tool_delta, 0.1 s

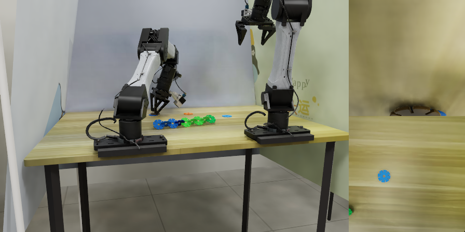R 299 -40 1193, -10 90 42, 97 0 24, 95. L -83 242 1265, -34 94 -9, 30 1 -95, 58. Camera 262, 0 21 98, 100 0 0

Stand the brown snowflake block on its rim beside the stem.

L499514518491495503499
